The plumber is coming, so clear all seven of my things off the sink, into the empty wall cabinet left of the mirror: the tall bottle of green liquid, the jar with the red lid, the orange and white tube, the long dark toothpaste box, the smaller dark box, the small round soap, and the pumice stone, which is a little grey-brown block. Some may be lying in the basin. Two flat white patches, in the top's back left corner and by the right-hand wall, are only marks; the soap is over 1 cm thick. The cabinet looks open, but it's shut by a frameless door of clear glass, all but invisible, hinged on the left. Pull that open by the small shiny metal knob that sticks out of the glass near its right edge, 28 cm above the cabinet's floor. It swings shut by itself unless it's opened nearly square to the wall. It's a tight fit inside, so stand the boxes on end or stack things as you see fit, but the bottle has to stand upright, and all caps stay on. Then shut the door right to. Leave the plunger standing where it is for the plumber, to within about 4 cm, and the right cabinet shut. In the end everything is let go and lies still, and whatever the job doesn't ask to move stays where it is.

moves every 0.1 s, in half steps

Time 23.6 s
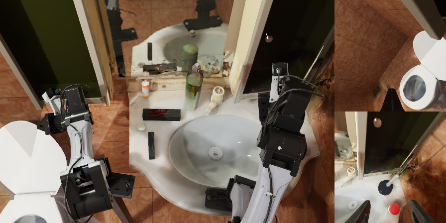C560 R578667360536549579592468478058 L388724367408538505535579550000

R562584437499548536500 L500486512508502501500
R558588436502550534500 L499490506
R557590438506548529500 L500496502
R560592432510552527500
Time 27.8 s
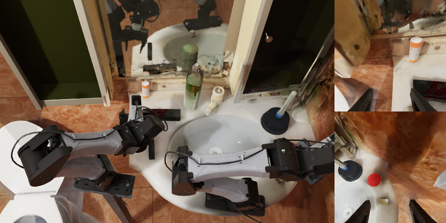C560 R606701331564566539553499415058 L469736393479538590597520514056

L591490563529536472500
L569492566525534477500
L557492565526534481500
L538502564520530485500
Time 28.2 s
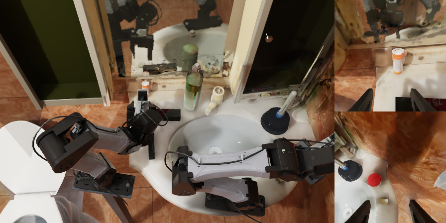C560 R606701331564566539553499415058 L476739403491532594599512505056

L528508561517526490500
L519508552511520493500
L514508543509514495500
L517498526509514495500
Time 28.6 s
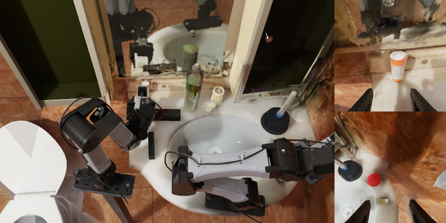C560 R606701331564566539553499415058 L476744411494532595599513502056

L520490516509512493500
L522482511509512493500
L519484508507510493500
L515488508505508495500
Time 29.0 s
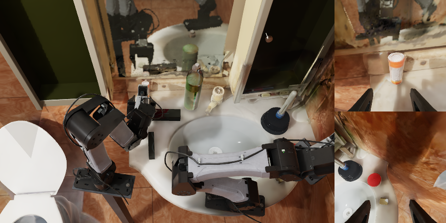C560 R606701331564566539553499415058 L477743412496531595599512500056

L515488506505508495500
L513490506505506495500
L509492505503504496500
L504496503
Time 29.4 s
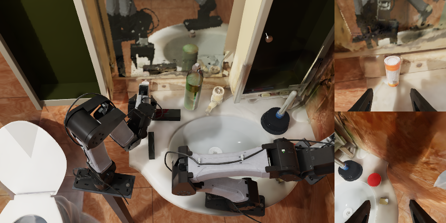C560 R606701331564566539553500415058 L478742412499529596599510498056

hold
hold
hold
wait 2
L507500519500502500500
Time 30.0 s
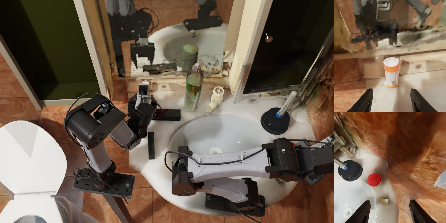C560 R606701331564566539553500415058 L479742412500528596600509497056

L513500541500506498500
L512506561500504498500
L509512569498504500500
L505516558498502500500
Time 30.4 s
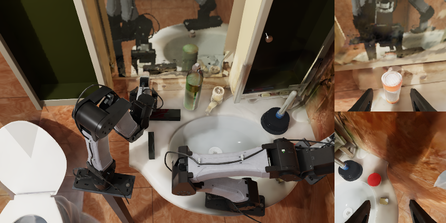C560 R606701331564566539553500415058 L479743421499529596600509498056

L504516546
L505512524500502500495
L505508509500502500495
L506502501500502500490
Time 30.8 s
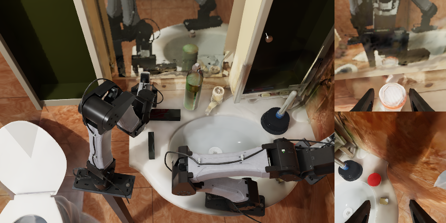C560 R606701331564566539553500415058 L479745427499530595600509499051

L504498499500502500490
L504500499500502500490
L504500499500502500490
L504500499500502500490
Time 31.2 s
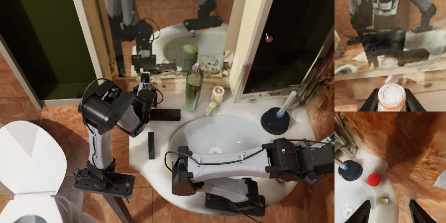C560 R606701331564566539553500415058 L479745427499530595600509498038

L502500500500502500490
L502500498500502500490
L500500500500500500490
L500500500500500500490
